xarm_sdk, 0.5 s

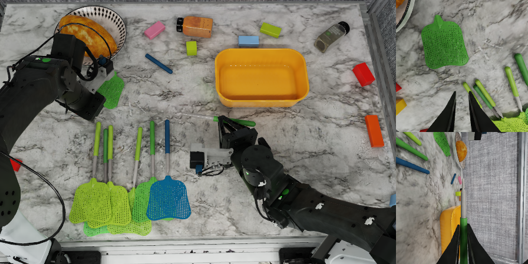R 301 -76 140, 88 39 -28, 32 -4 95, 12. L 371 241 70, 16 -9 -98, -52 -85 -1, 21. Camera 6 -4 850, 36 -2 -93, -2 -100 2
right.set_servo_cartesian([301.5, -76.2, 139.7, 106.5, -9.0, 111.2])
right.set_gripper_position(110)
left.set_servo_cartesian([371.4, 241.2, 70.3, -179.3, -10.7, -31.5])
left.set_gripper_position(194)

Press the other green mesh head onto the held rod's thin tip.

right.set_servo_cartesian([301.5, -76.2, 139.7, 106.6, -8.9, 111.2])
right.set_gripper_position(0)
left.set_servo_cartesian([458.1, 235.4, 52.3, -180.7, -9.6, -55.5])
left.set_gripper_position(201)
